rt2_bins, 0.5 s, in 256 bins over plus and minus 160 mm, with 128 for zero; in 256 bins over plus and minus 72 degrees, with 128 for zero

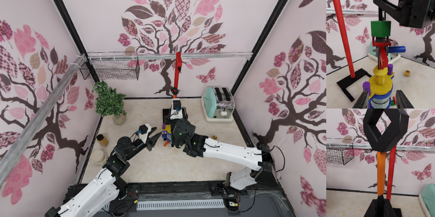R 296 2 413, 100 2 6, 2 -100 2, 7. L 222 91 297, 64 -77 -3, -77 -64 -1, 34. Camera -127 63 894, 65 -1 -76, -3 -100 -1

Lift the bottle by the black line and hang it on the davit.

0 128 129 128 128 128 128 255 128 128 128 128 128 128 153
